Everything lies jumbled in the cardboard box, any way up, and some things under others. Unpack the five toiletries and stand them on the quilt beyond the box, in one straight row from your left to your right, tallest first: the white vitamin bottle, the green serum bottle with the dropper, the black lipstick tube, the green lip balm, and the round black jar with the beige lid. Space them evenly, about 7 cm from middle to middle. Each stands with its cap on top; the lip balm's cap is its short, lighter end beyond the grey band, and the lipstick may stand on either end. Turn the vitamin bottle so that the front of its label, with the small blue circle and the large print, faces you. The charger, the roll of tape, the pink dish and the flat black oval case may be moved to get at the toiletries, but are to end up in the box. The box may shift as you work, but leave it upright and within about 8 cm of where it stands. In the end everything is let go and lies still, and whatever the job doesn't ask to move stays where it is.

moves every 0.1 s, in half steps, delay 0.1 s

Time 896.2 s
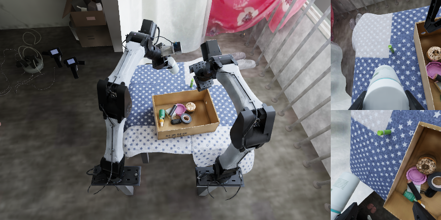C560 R535682390489590543556541428072 L506674417554579529526517405048

R519566446507464391500 L400622544438392526490
R500576436501462405500 L408612545450402523490
R480592424492462418500 L416602545460414520490
R491572449492478442500 L441592536475446515490
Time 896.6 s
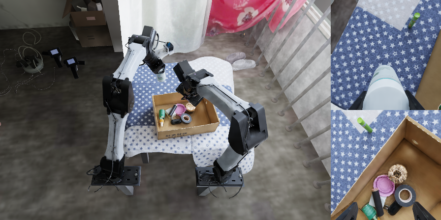C560 R529696377516590541583510445072 L495692424532591527564500424048

R510540479496492462500 L465588528485474510490
R526502503506502479500 L481560514492490505490
R529488509509506485500 L491538511
R527490505507504487500 L491524509
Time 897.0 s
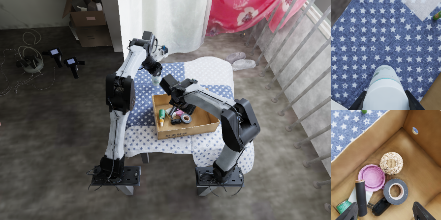C560 R528700375522589540586502448072 L492699425529592525570498428048

R524492504505504489500 L491518507
R520492502505504491500 L490520505
R514494501503502494500 L490520503
R508496497 L490520501
